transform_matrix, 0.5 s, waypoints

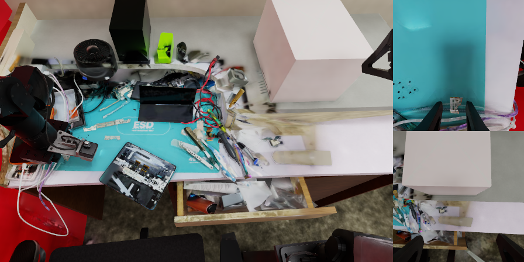R 277 -358 315, 52 -1 -86, -1 -100 0, 92. L 299 295 16, -1 1 -100, -96 27 1, 31. Camera 48 1 556, 48 -9 -87, -10 -99 5
right matrix: 0.856 -0.006 0.517 0.277 -0.003 -1.000 -0.006 -0.358 0.517 0.004 -0.856 0.315; gripper: 0.092
left matrix: -0.267 -0.964 -0.007 0.299 -0.964 0.267 0.011 0.295 -0.008 0.010 -1.000 0.016; gripper: 0.031

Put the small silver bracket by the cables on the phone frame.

right matrix: 0.856 -0.006 0.518 0.277 -0.003 -1.000 -0.006 -0.358 0.518 0.004 -0.856 0.315
left matrix: -0.294 -0.956 -0.013 0.298 -0.956 0.294 0.012 0.296 -0.007 0.016 -1.000 0.012
